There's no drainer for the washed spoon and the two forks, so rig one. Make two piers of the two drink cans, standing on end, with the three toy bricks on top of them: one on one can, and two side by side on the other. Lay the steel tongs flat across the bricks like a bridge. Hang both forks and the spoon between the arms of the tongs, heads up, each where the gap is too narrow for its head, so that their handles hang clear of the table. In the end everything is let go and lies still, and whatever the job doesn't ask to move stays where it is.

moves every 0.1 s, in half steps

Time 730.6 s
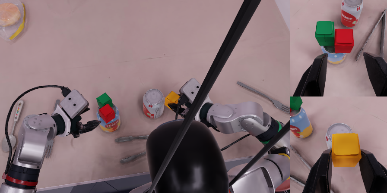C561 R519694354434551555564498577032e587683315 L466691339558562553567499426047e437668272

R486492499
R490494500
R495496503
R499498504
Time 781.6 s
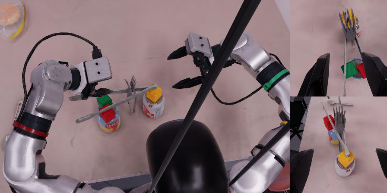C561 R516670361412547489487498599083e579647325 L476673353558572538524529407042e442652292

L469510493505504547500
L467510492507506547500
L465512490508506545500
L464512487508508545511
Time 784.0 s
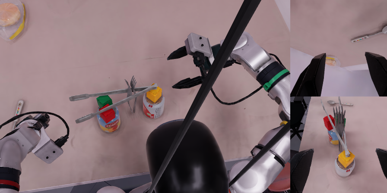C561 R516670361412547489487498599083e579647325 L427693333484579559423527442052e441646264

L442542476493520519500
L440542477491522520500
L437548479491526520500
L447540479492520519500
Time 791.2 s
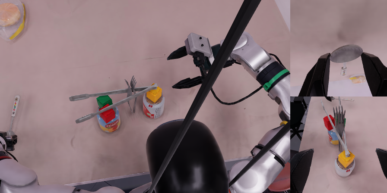C561 R516670361412547489487498599083e579647325 L399718333493585553400492500040e439661285

hold
hold
hold
L522490509502488490490
L542476520505474481490
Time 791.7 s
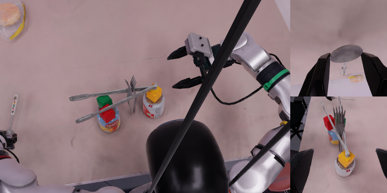C561 R516670361412547489487498599083e579647325 L399717334492584553400492498040e439660284

L560468524504466472490
L568470524503466468490
L571462523506466466490
L572456525506468465490
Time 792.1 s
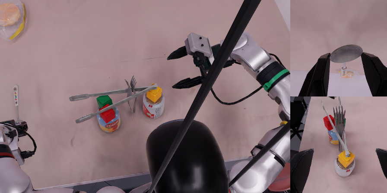C561 R516670361412547489487498599083e579647325 L409709339493583556404510473040e439654281

L576446528508470465490
L577442531509472463490
L579436529509474461490
L581430530510476459490
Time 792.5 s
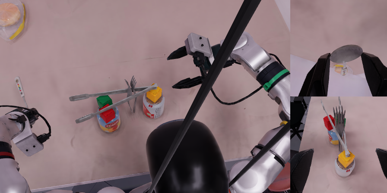C561 R516670361412547489487498599083e579647325 L420699343498581559415530456040e439650279

L583424530508476459490
L583422530508478457490
L584420528507480454490
L582418526507482454490
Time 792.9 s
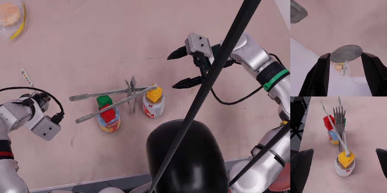C561 R516670361412547489487498599083e579647325 L432686347506578562433549445040e439648278

L580416525505484454490
L579418523503484453490
L577422520499486452490
L578424518497488452490
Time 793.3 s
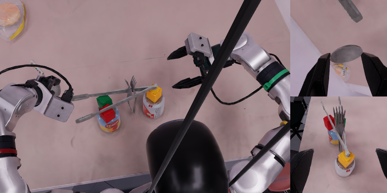C561 R516670361412547489487498599083e579647325 L443673351518575564455564438040e440646279

L573428513493488451490
L570432510491488451490
L566438507489490452490
L564442507488490454490
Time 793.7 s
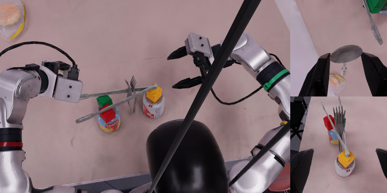C561 R516670361412547489487498599083e579647325 L453662353532572562480569431040e441644282

L561446504486492456490
L557450501484492455490
L553456500481492457490
L551458500481492457490
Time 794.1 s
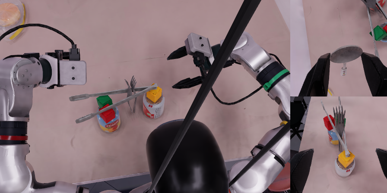C561 R516670361412547489487498599083e579647325 L461655353545568558503564423040e443642285

L550462497479492458490
L548464495477492460490
L547468495477492460490
L545472494476492461490
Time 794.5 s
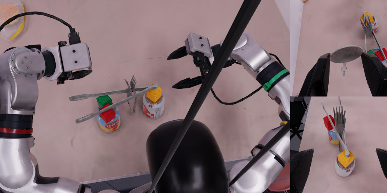C561 R516670361412547489487498599083e579647325 L467650353555564553521551417040e444640287

L543476492474492461490
L541478491474492463490
L530486493483496475490
L528488494484498480490
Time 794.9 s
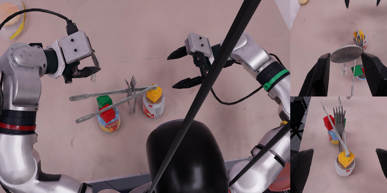C561 R516670361412547489487498599083e579647325 L473647352565559548537531412040e445639289

L528488494484498480490
L529486492483498477490
L522490493489500485490
L522490493489500485490
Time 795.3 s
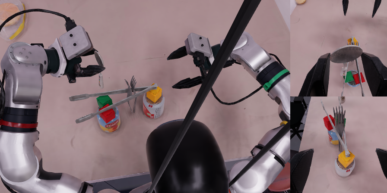C561 R516670361412547489487498599083e579647325 L475646351569556545543518412040e446638290

L524490493488498483490
L529490492484498480490
L524490493489500485490
L519492496496502493490
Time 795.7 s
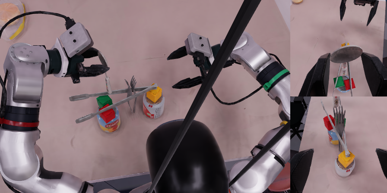C561 R516670361412547489487498599083e579647325 L477646350573553543547507412040e446638291

L513494497
L513494497
L513494497
L511494498
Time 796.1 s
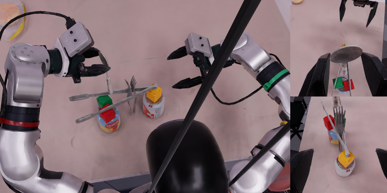C561 R516670361412547489487498599083e579647325 L478645350573553543547506412040e447638291

L509496498
L507496497
L504498499
hold
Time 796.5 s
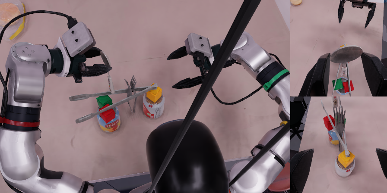C561 R516670361412547489487498599083e579647325 L479645350574553542546507411040e447638291

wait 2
L500508502
L500514502498502500490
L501530502
L501538504500504500490
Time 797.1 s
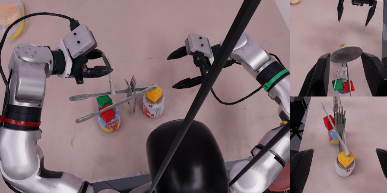C561 R516670361412547489487498599083e579647325 L479648351574553541545506411040e446639291

L509558506500510500490
L513568507502512500490
L513562505502512500490
L513560505504512501490
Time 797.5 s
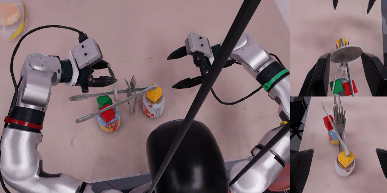C561 R516670361412547489487498599083e579647325 L481661352577554535539505408040e444644292

L511562507504510499490
L511562507502510500490
L509536504502506500490
L505528503502506500490
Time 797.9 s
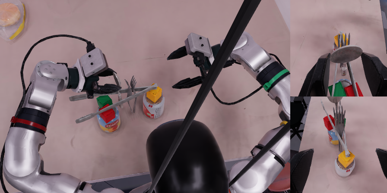C561 R516670361412547489487498599083e579647325 L483670353579553531534505406040e443648293

L501530502
L499534504
L499526504502502500490
L501522502
